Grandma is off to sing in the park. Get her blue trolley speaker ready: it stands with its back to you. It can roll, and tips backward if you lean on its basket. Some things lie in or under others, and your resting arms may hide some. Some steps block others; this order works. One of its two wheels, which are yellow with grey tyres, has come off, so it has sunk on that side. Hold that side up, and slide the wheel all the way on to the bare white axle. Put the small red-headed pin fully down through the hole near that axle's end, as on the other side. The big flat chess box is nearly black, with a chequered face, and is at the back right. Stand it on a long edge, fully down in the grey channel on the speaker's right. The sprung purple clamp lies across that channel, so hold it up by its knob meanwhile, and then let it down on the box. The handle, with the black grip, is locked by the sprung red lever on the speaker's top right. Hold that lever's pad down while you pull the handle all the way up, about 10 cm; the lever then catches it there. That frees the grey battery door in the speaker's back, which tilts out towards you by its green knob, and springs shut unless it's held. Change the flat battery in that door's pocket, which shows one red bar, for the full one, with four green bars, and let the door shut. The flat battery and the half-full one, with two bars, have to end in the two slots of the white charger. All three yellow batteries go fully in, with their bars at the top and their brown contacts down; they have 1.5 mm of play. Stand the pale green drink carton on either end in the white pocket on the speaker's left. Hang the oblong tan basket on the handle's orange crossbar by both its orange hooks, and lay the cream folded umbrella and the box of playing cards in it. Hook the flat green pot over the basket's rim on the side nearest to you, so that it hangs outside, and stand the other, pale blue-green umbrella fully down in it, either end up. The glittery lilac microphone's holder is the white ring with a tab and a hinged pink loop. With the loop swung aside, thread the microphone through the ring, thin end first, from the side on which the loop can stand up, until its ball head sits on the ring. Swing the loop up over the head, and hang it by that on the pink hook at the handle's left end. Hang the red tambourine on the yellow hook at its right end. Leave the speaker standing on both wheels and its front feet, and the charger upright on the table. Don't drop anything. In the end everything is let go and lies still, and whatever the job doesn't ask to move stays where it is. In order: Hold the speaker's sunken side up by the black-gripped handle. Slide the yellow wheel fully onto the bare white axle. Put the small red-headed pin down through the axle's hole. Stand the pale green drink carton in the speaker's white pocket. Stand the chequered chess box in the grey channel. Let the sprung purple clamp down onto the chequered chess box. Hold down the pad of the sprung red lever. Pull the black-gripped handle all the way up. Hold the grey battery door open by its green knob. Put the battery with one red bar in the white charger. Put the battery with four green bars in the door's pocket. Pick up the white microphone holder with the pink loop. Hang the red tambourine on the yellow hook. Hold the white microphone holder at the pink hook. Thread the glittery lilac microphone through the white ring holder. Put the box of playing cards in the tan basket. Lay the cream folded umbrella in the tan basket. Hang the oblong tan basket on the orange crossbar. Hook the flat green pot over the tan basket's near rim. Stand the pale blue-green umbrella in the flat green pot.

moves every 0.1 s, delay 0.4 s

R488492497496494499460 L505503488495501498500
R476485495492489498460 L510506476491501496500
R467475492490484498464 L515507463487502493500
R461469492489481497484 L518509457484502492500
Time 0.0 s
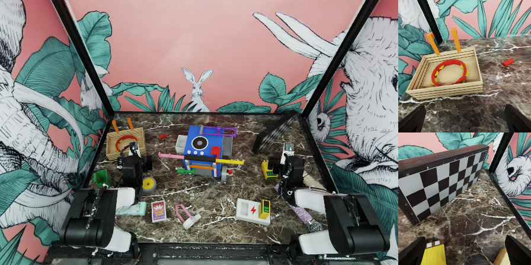C551 R597695377526539588596484479095 L429696380476536590597516519094

R467481489488484497491 L514515460483501492500
R467488486486484496500 L514523458480501492500
R466490484485483496500 L514527455478501492500
R468485485487483496500 L514524456480501493500
R466477488489483497500 L514520456480501492500
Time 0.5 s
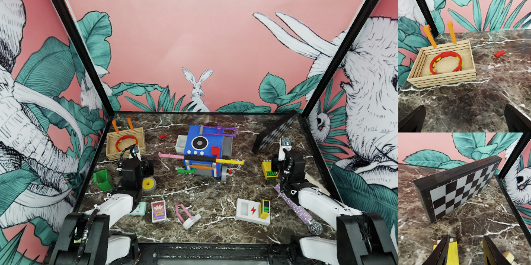C551 R586684376512545588598481497040 L434695368482547586598512514094

R465476489490482497500 L514519455480501492500
R464477490490482497500 L514517457481501492500
R463477491491482497500 L513511463484501493500
R462479492491481497500 L512507469486500493500
R462482493490481497500 L510504473488500494500
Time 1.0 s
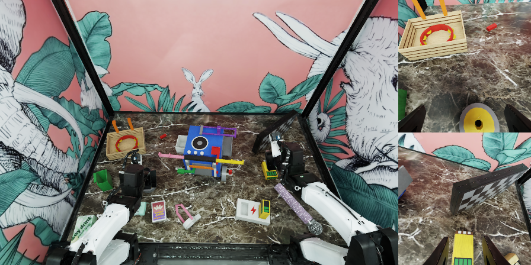C551 R575677374498555583596479517040 L439700355487564575599507510094

R461484492490481497500 L507500482493500495500
R459483490491480497500 L504497490496499497500
R462486490492481497500 L503495496
R461488487492480497500 L502494499
R459490486491479497500 L501492501
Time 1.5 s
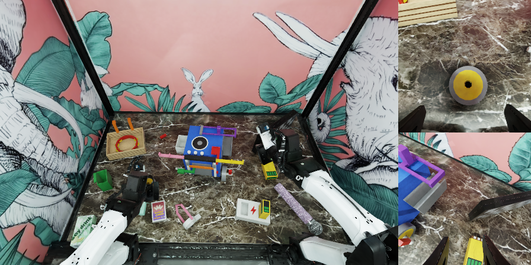C551 R559665374480562576589479541040 L443705343494577563600502507094

R464493486492481498500 L501492502
R463495484492480498500 L501492502
R461498482492479498500 L501495501
R465499484493481498500 L501498500
R463501484494480498500
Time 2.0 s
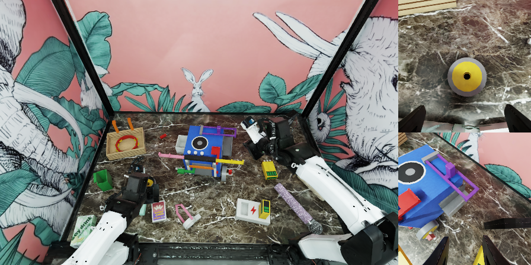C551 R544659372465568565576481562040 L443705342494578562600501508094

R461504483493479498500
R465503485494481499500
R462505485494480499500
R461506485494479499500
R464505486495481499500
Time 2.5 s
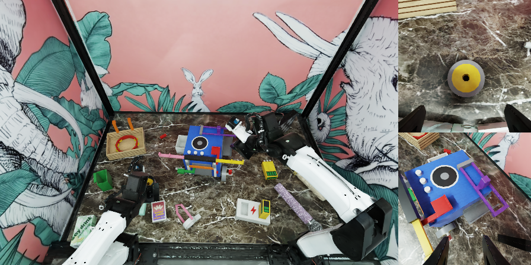C551 R532660369454573551561484577040 L443704342494578562600501508094

R464506485495481499500
R468507485495482499500
R469505487495483500500
R474505487496485500500
R479505487496487500500
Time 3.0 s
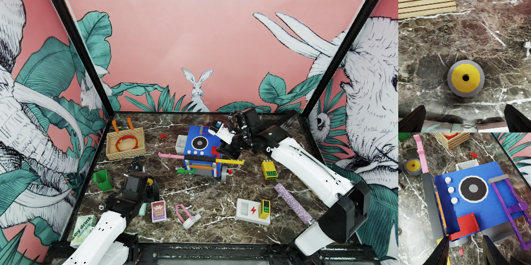C551 R517663366445576535541488590040 L443704342494578562600501508094

R482503487496488500500
R484502489497490500500
R486502490497491500500
R488502489497492500500
R488502490497492500500
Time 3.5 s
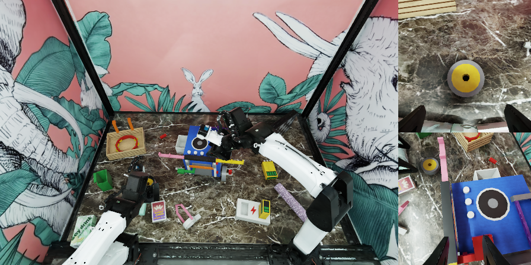C551 R509665365442577525528491595040 L444704342494578562600501508094

R487502490497492500500
R489501491497493500500
R492501491497494500500
R495500491497495500500
R496500492497496500500
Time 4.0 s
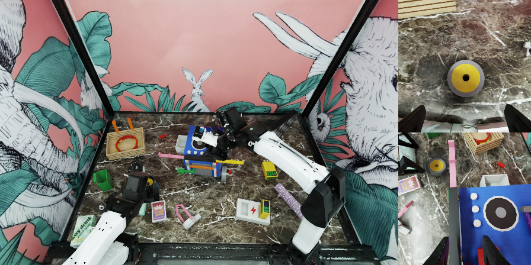C551 R505666364440578520522492597040 L444704342494578562600501508094

R496500493497497500500
R496500493497497501500
R496500494498497500500
R497500495
R498500497
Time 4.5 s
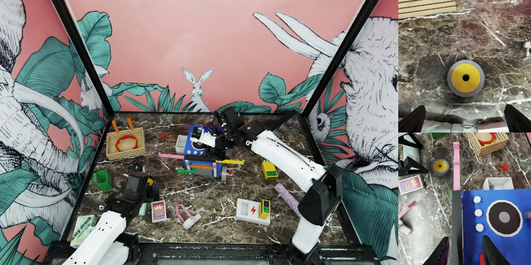C551 R504666363440578517519493598040 L444704342494578562600501508094

hold
hold
hold
hold
R494508500501500501500 L500509506
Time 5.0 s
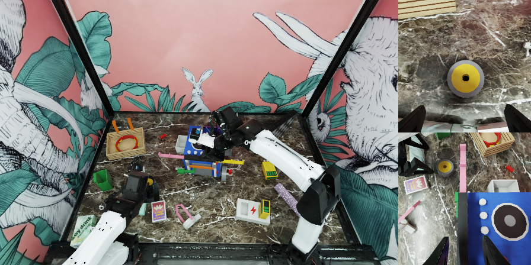C551 R503666361439578514516495599040 L444704342494578562600501508094

R486515500501499502500 L500518512500501500500
R481522501 L499527517
R481524503 L499531517
R486519505 L500521514
R488516506500503501500 L502513516503503499500
R489513506501503501500 L502510515504503499500
R490514506500503501500 L501514512501503499500
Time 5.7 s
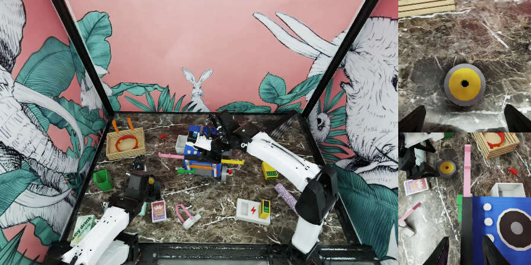C551 R498671361438578513513494599040 L443711345493580560600502509094

R493514505500503500500 L500513507
R497512505500503500500 L500511506
R500508504500503499500 L500510504
R500506504500503499500 L500512503
R501506503500503499500 L500514502
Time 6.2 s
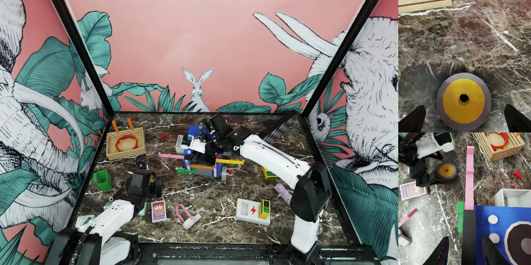C551 R494675362437577513513494599040 L443715351494578563600501508094

R501506503500503499500 L500515502
R501505503 L500512500
R501504502 L499509498
R500502501 L499507497
R500502500 L499508495
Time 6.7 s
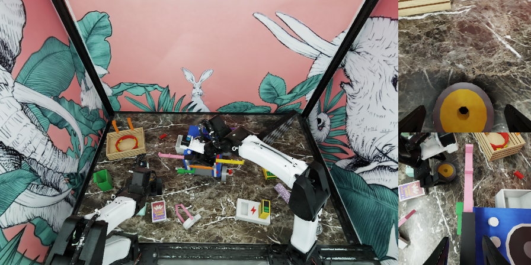C551 R493676362437577513514494599040 L443717354494577564600501507094

L499509494
L499509494497501500500
L499508495
L500505497
L500502499
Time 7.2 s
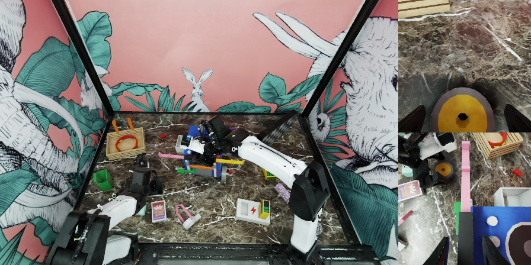C551 R493677363438577515515494599040 L443717355495576565600501507094

hold
hold
R500500500500500500460 L500501499500500500460
R500500500500500500460 L500501499500500500460
R500500500500500500483 L500501499500500500460
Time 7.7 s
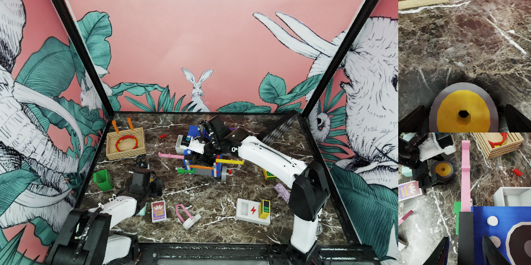C551 R493677363438577515515494599040 L443719354495578563600501506094

R500500500500500500485 L500500500500500500460
R500500500500500500485 L500500500500500500460
R500500500500500500485 L500500499499500500460
hold
hold
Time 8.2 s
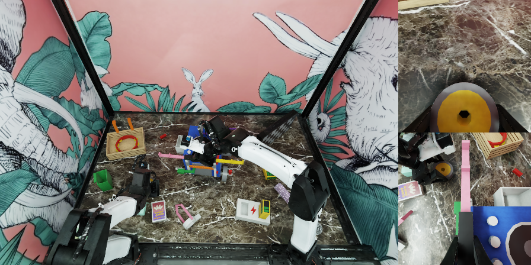C551 R493677363438577515516494599016 L443719354495578563600501506071

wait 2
R504498502499500503490 L500485499
R508495504498500505490 L500470500
R508495503498500505490 L500471501
R510492503496499507490 L502466506501496495490
R513490505496499509490 L503470505499493491490
R516488506495499510490 L505476506497489485490
R517487506495499511490 L507480510497486480490
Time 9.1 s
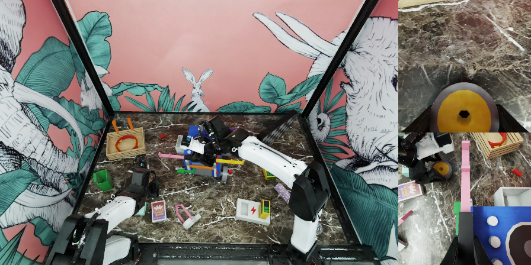C551 R494677363437576514515494599016 L443714353496578562600501506071

R517488505495499510490 L509488510495485476490
R517488505495499510490 L511494511493486475490
R513491503496499508490 L512494512493487474490
R510492503497500506490 L513492514494488473490
R507494503497500505490 L512490515494489472490
